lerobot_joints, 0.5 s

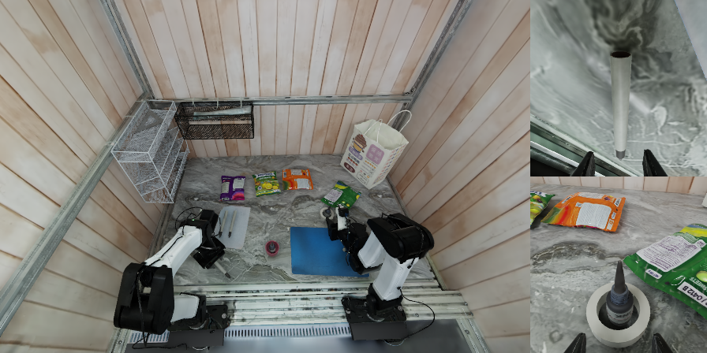R joints 11 106 9 77 0 0, 344 -238 47, 92 18 -36, 19 -98 -1, 48. L joints -10 77 43 -59 6 -56, 177 258 56, -9 -9 -99, 72 -69 0, 36. Camera -117 61 905, 64 -1 -76, -3 -100 -2
{"right_j1.pos": 10.8, "right_j2.pos": 106.4, "right_j3.pos": 9.4, "right_j4.pos": 77.2, "right_j5.pos": -0.4, "right_j6.pos": -0.2, "right_grip.pos": 51, "left_j1.pos": -9.9, "left_j2.pos": 76.9, "left_j3.pos": 42.6, "left_j4.pos": -59.2, "left_j5.pos": 6.1, "left_j6.pos": -55.6, "left_grip.pos": 38}

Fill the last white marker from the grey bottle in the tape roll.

{"right_j1.pos": 10.8, "right_j2.pos": 107.3, "right_j3.pos": 9.4, "right_j4.pos": 80.1, "right_j5.pos": -0.3, "right_j6.pos": -0.6, "right_grip.pos": 52, "left_j1.pos": -9.9, "left_j2.pos": 76.9, "left_j3.pos": 42.6, "left_j4.pos": -59.2, "left_j5.pos": 6.1, "left_j6.pos": -55.6, "left_grip.pos": 38}
